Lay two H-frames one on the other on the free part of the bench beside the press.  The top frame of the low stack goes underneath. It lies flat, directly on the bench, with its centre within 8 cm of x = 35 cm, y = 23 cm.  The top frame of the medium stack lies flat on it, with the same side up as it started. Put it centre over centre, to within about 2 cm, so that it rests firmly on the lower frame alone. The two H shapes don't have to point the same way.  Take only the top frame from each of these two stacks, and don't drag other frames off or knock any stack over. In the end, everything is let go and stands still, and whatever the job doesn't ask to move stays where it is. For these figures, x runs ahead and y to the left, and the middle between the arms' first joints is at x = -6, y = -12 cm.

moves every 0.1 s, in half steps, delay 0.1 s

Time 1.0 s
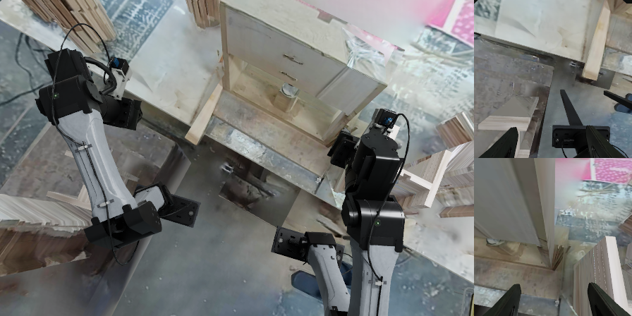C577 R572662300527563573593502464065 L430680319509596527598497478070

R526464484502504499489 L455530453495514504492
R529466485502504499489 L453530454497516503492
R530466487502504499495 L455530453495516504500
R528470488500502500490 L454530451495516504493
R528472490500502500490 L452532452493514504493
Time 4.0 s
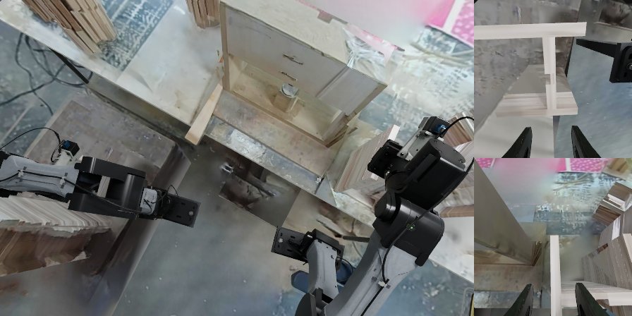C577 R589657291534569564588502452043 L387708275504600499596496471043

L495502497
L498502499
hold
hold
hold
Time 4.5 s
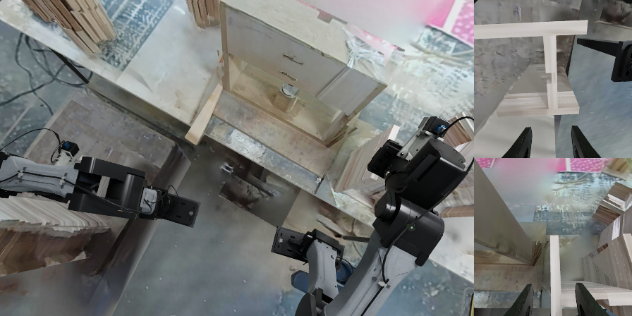C577 R589657291534569564588502452043 L386709275503600499595497470043

R508518512 L501522502500498500500
R515534523 L501544502500496500500
R522556531 L507560502499494498500
R522576531493498504500 L509564503499492496500
R516576525493498504500 L509556503499494496500
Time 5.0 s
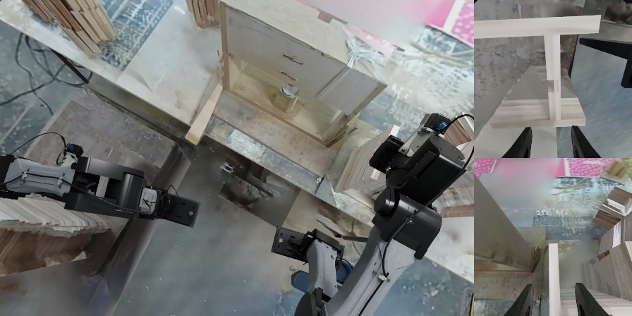C577 R592659295535567566587502452043 L386716275502600499596498470043

R510570518493496504500 L507550504499494498500
R503560510495498504500 L506536505
R500552506 L505528503
R498540501 L503516503
R496528499 L503508503
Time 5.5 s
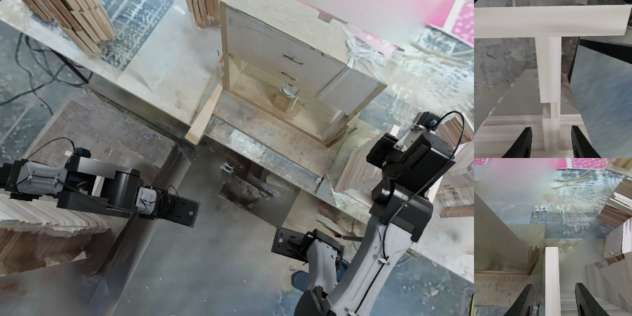C577 R594669298534569564588502452043 L387726275503600499596497472043

R496518499 L501502504
R496516499 L499500504
R497518497500498500494 L499502504500498500494
R497518497498498501494 L499502504500498500494
R495514497498498501493 L501502504500498500493
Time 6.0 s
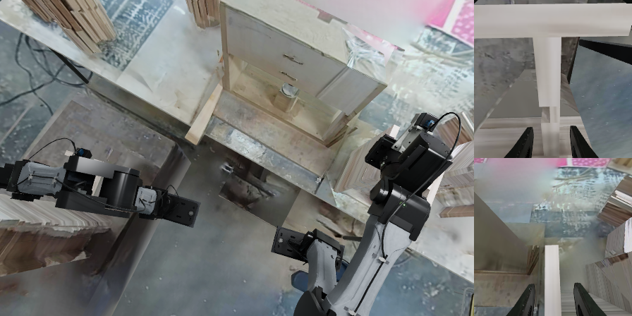C577 R594671298533569564588502452038 L387727275503600499596497473038

R498508501500500500495 L501502502500498500495
R498506501500500500493 L501502504500500500493
R500504500500500500495 L501502502500500500495
R500502500500500500494 L501502502500500500494
hold
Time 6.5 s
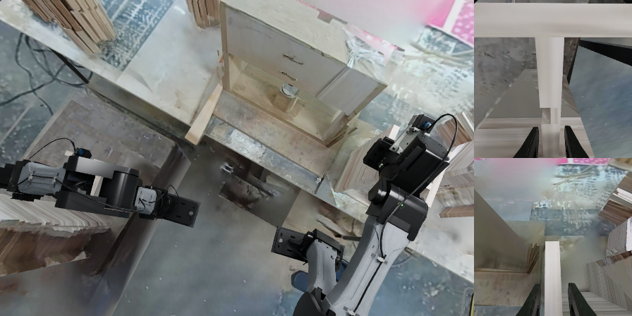C577 R594672298533569564588502452028 L387727275503600499597497474027

R500500500500500500474 L501502502500502500474
R500502500500500500475 L501502502499502498475
R500502500500500500487 L502502501499502498485
R500502500500500500487 L502500501499500498485
R500502500500500500487 L502500501499500498485
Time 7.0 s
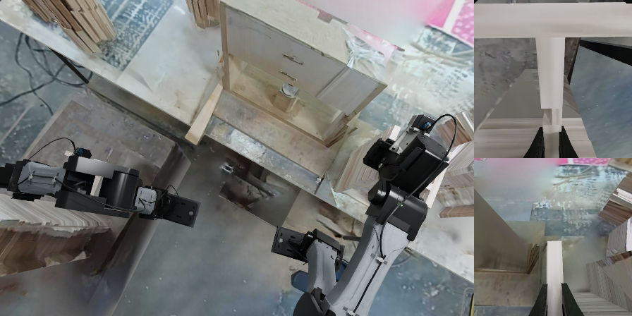C577 R594672298533569564588502453014 L386727275503600499597497474016

R500492500 L501492502
R502484499 L500482500
R502462499 L498464501
R501442502 L496444501
R502424506 L486430502502500506490
R504414507505500496490 L473418506502500514490
R504436505 L470434505503500516490
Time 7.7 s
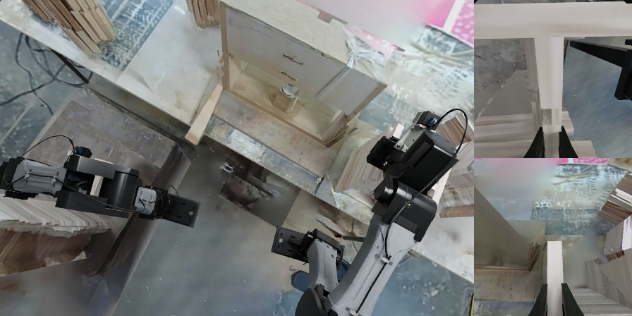C577 R593666297532571563588502453014 L390722275510599498596490474016

R504458507 L472452504503500518490
R503478503 L478464502502500514490
R503482503 L482468501502500514490
R502480501 L482468501502500514490
R502480501 L480468502502500514490
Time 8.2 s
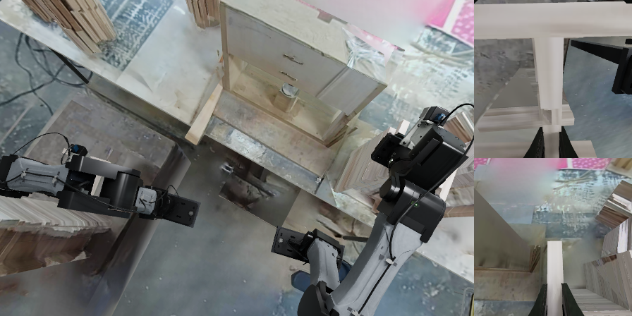C577 R594662298532570563588502453014 L389718275508600498596491474016

R502482501 L484472503503500511490
R501490502 L490484501502500506490
L498494501
hold
hold
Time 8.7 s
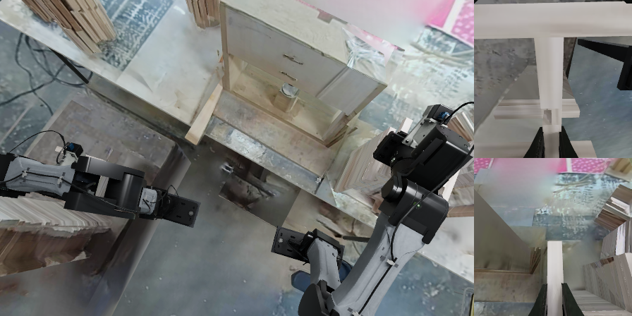C577 R594660298533569564588502453014 L386715275503600498596497474016

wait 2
R495498497 L519504521
R491498497 L538508545500504500490
R488498495 L550510554
R481494493502496499490 L562520555499500496490
R476492488 L570528552498498492490
R468490484504496499490 L573530557498498492490
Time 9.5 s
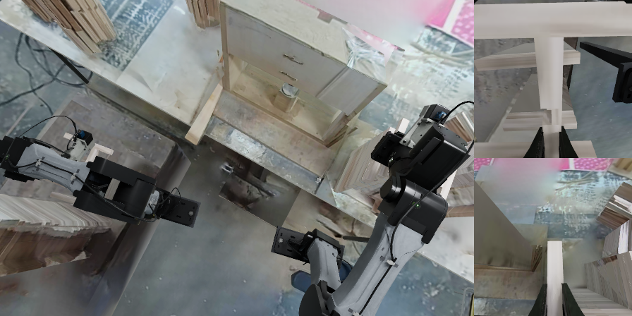C577 R592660298531570564589503454015 L392713285500600499594500467016

R475490487 L555526538498494494490
R475494485501500498490 L555524536498494494490
R470498484499498498490 L559526543498494494490
R463498482499498498490 L567528555496498495490
R476496484 L551526537496494495490
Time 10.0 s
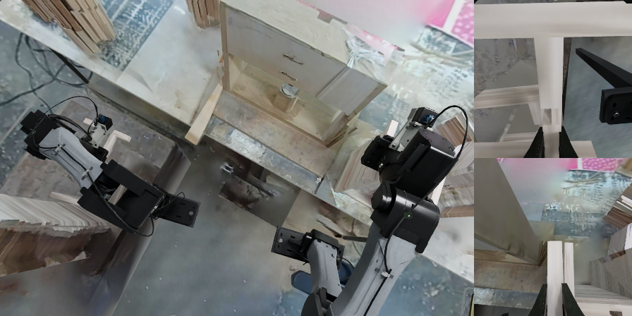C577 R585659296528570566591503459015 L402715297501600499593499462016

R474496483501500498490 L550526535496492495490
R468498483499498498490 L556528542496494495490
R459498483499496498490 L565532551496498495490
R473496487 L551532533494494493490
R473494487502500499490 L551534531492492494490
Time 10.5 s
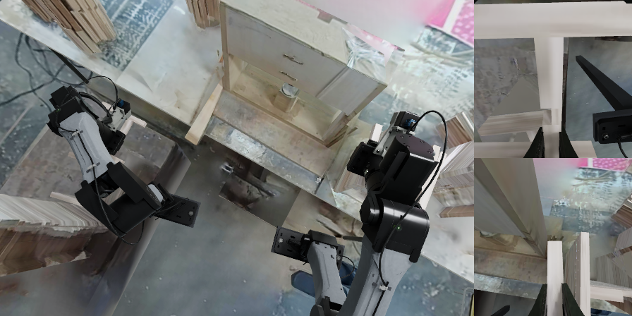C577 R577659294524571567593503464015 L412716309499600500591501458016

R467496487501498498490 L556534540492494494490
R457496488501494498490 L561532551494498495490
R472492490 L544526535494494495490
R472494492504500499490 L540520542497494497490
R467496493502496499490 L544518556
